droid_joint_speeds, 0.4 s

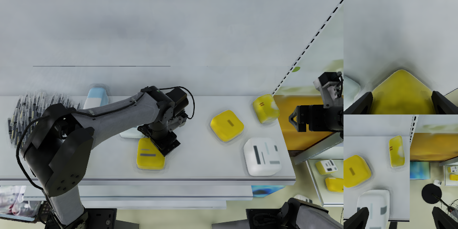R joints -17 64 65 -63 -8 -15, 259 -358 201, 47 2 -88, 1 -100 -1, 91. L joints -44 110 79 -61 3 4, 241 72 46, -7 1 -100, -74 -67 5, 84. Camera -17 31 715, 49 0 -87, 0 -100 0

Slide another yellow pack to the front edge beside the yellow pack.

[0.00, 0.00, 0.00, 0.00, 0.00, 0.00, 0.00, 0.22, -0.29, -0.36, 0.04, -0.02, 0.23, 0.09]
